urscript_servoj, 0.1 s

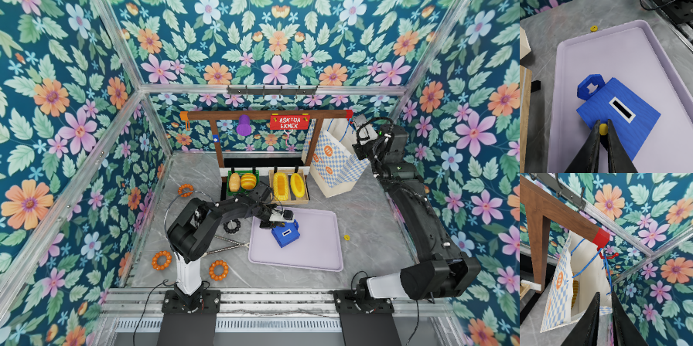R joints 4 81 87 -23 9 -31, 451 -298 399, 95 -9 -29, 9 -83 55, 18. L joints -37 106 65 -18 39 60, 269 -28 72, -9 -72 -69, -95 27 -15, 11. Camera -127 72 901, 63 -1 -78, 0 -100 1
servoj([0.0650, 1.4127, 1.5271, -0.3962, 0.1511, -0.5461]) # right
rq_move(206) # right
servoj([-0.6502, 1.8565, 1.1329, -0.3070, 0.6876, 1.0482]) # left
rq_move(226) # left

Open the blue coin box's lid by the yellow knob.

rq_move(207) # right
servoj([-0.7161, 1.7658, 1.1104, -0.3240, 0.5069, 1.0842]) # left
rq_move(239) # left
